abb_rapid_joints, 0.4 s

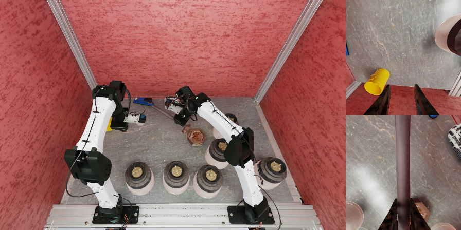R joints 34 132 132 -67 -8 -22, 425 24 154, 23 35 -91, 85 -53 0, 20. L joints -4 100 110 -92 0 87, 332 280 230, 11 -1 -99, -99 0 -11, 40. Camera -116 59 882, 62 -1 -78, 0 -100 1
T_ROB_R: MoveAbsJ [34.2,131.7,131.8,-66.9,-8.4,-22.1], vmax, fine, tool0;
T_ROB_R: g_MoveTo 20.3;
T_ROB_L: MoveAbsJ [-4.0,100.4,110.0,-92.1,-0.3,87.2], vmax, fine, tool0;
T_ROB_L: g_MoveTo 40.5;

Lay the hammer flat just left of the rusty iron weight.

T_ROB_R: MoveAbsJ [37.1,136.4,137.4,-73.5,-11.3,-43.5], vmax, fine, tool0;
T_ROB_R: g_MoveTo 0.0;
T_ROB_L: g_MoveTo 40.6;
